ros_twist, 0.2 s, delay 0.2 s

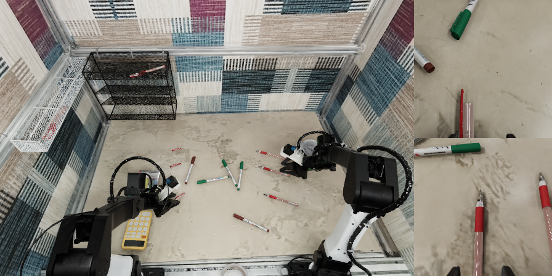R 385 -272 55, 29 69 -66, 93 -37 3, 32. L 264 184 42, 34 -66 -67, -87 -49 4, 35. Camera -113 56 880, 63 -1 -78, -3 -100 -1

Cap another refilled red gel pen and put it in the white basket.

right_twist: {linear: {x: -0.001, y: 0.017, z: -0.028}, angular: {x: -0.01, y: 0.01, z: -0.01}}
right_gripper: {position: 0.032}
left_twist: {linear: {x: 0.008, y: -0.012, z: -0.025}, angular: {x: 0.00, y: -0.03, z: 0.00}}
left_gripper: {position: 0.036}
